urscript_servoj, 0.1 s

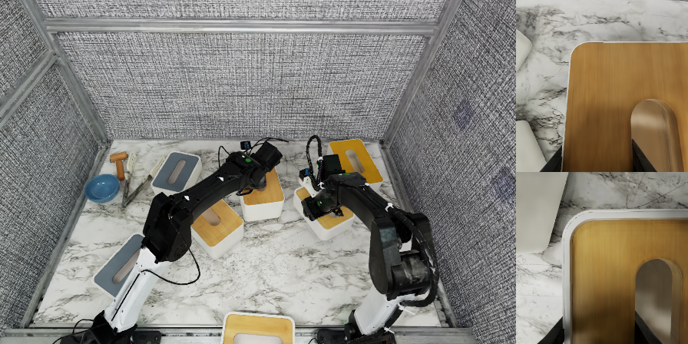R joints 9 98 67 -41 -8 -18, 366 -223 77, 29 18 -94, 47 -88 -3, 49. L joints -42 142 133 -58 -29 -45, 473 -10 98, 57 14 -81, 17 -98 -5, 50. Camera -137 -43 881, 63 -1 -77, 0 -100 1
servoj([0.1642, 1.7050, 1.1751, -0.7176, -0.1440, -0.3062]) # right
rq_move(122) # right
servoj([-0.7294, 2.4725, 2.3126, -1.0182, -0.5109, -0.7885]) # left
rq_move(119) # left

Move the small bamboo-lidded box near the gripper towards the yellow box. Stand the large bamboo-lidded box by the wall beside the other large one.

servoj([0.1519, 1.7422, 1.1523, -0.5791, -0.1288, -0.2687]) # right
rq_move(178) # right
servoj([-0.7932, 2.3978, 2.3150, -1.1468, -0.6135, -1.0094]) # left
rq_move(178) # left
